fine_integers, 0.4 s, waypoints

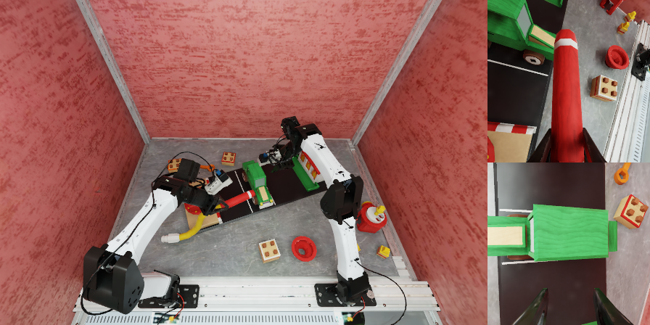R 453 -72 155, 8 47 -88, 91 32 26, 44. L 253 118 186, 12 -71 -69, -82 -46 34, 28. Camera -119 58 886, 63 -1 -78, -1 -100 1
45322,-7245,15475,-15954,-23787,-6689,4448,25306,11802,18617,21681,-10724,5989,2772

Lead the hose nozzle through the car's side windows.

45342,-7250,15508,-15981,-23808,-6634,4426,25484,11159,20179,21157,-10750,6555,0
